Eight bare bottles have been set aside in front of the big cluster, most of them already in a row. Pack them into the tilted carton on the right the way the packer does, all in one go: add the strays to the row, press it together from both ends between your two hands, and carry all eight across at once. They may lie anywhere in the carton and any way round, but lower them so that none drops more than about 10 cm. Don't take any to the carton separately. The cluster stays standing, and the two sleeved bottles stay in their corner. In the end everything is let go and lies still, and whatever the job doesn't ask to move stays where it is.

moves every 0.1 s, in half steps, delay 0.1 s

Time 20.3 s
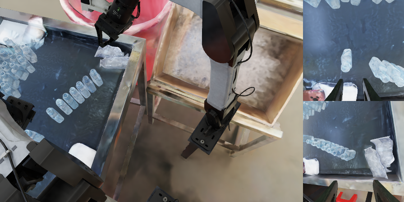C568 R465644354452585480536540584057 L411658291487599506533499594032

R512494523497526495500 L494500479497490504500
R512496523497522495500 L496500479496492502500
R511496521500516496500 L495496480497492504500
R507494519503512496500 L495496480499492503500
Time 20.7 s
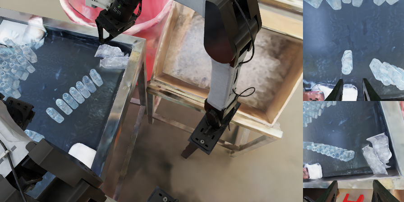C568 R466643356451586483547542577057 L410659291486599506531499595032

R505494515504508498500 L496496479498492501500
R505494515504506498500 L496494479498492501500
R505494515504506500500 L495494482498492501500
R504494513504506500500 L498494483498494501500
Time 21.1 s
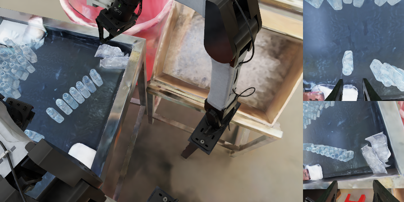C568 R466644356451586484549542576057 L410660290486599506530499595032

R504494512504504500500 L499494489
R503496510 L501494493
R499498507 L501496497
R498498505
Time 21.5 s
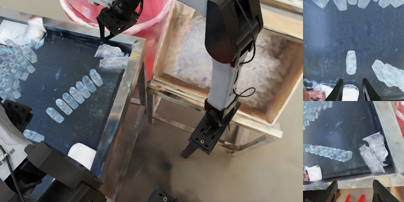C568 R467643358452586485551541576057 L409659289485599505528499596032

R497498504
R496496502
R496496502
R496498502
R496496502
R498496501
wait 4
L499514498
L497526499500498500500
L497546495
L494552496501496502500
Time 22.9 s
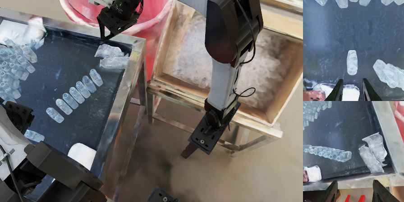C568 R467643358452586486551541576057 L409661288486599505528499596032

L496548497
L499544498
L496538500
L497538499
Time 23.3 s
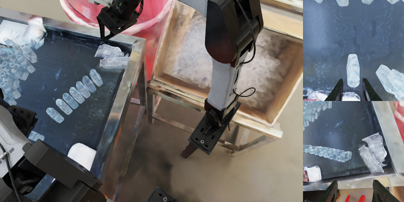C568 R467643358452586486551541576057 L409667288484599506527499596032

L497538499
L497536499
L498538501
L498540501
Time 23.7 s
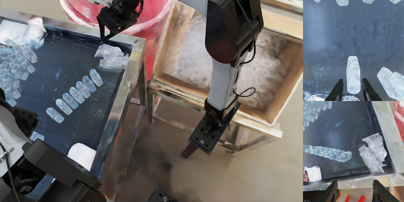C568 R467643358451586486551541576057 L408669288483598506527499596032

L499544498496498496500
L499544498496498496500
L501542497496498496500
L501540497495498494500
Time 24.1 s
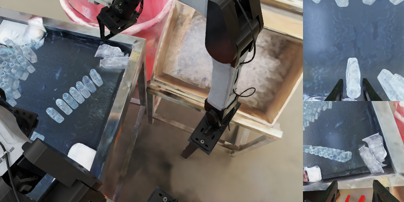C568 R467643358451586486551541576057 L408670288482598506527498596032

L502536499495500494500
L502534499496500496500
L500532500
L500526500
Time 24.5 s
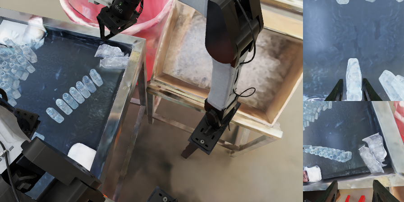C568 R467643358451586486551541576057 L408671288483598506526499596032

L502518499
L502508499
hold
hold
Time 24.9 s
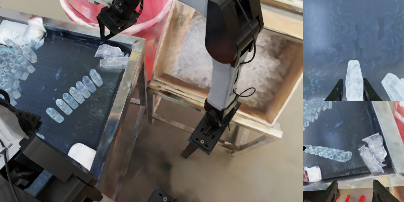C568 R467643358451586486551541576057 L408674288485599504526500596032

hold
L501500502500500500483
L501500502500500500483
L501500502500500500493
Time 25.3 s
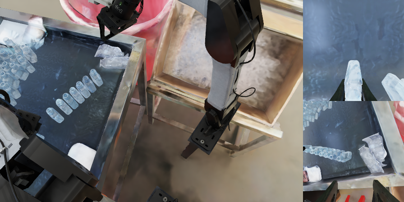C568 R467643358451586486551541576057 L408674287485599504526500596023

L501500502500500500494
L501500502500500500494
L500500500500500500494
L501490502500500500479
L500478500
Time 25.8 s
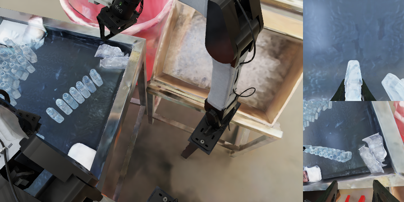C568 R467643358451586486551541576057 L408674287485599504526500597021

L502458504500502500490
L499436507503506501490
L496430522505518506490
L497434535508530507490
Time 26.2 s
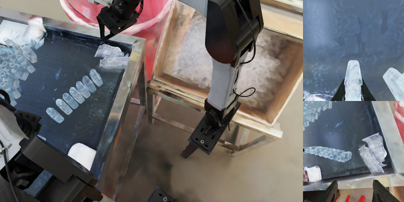C568 R467643358451586486551541576057 L410673286488599501526502597021

L509444540508542507490
L515452548507552505490
L520456553509558504490
L520456553510560506490
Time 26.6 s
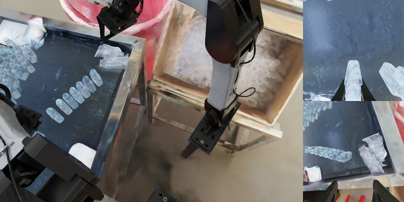C568 R467643358451586486551541576057 L411670289488599503542503591021

L517470547509552504490
L516480541509542504490
L510482533511530504490
L509490527510520502490
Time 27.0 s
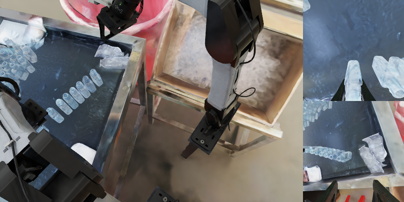C568 R467643358451586486551541576057 L413669294488599506560502580021

L512500519506514499490
L513504516506510499490
L513506516506508499490
L513506513505508497490
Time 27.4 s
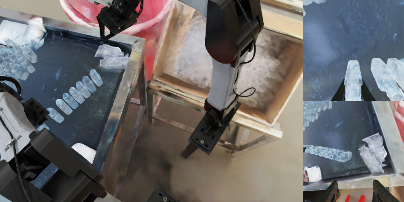C568 R467643358451586486551541576057 L413671295487599508563502578021

L513506513505508497490
L513508516505508497490
L513508516505508497490
L512504514505508497490
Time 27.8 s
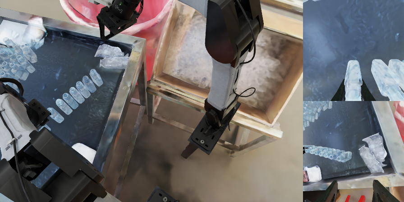C568 R467643358451586486551541576057 L413673296487599508563502577021

L513500512504508496490
L513498512504508496490
L511498513505506497490
L511498513505506497490
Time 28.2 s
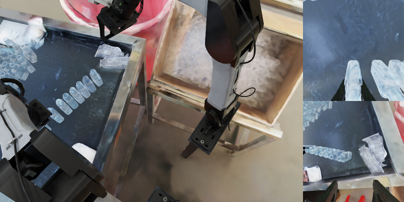C568 R467643358451586486551541576057 L413673296487599509564502577021

L510498511504506498490
L506496508
L503494505
L499494503
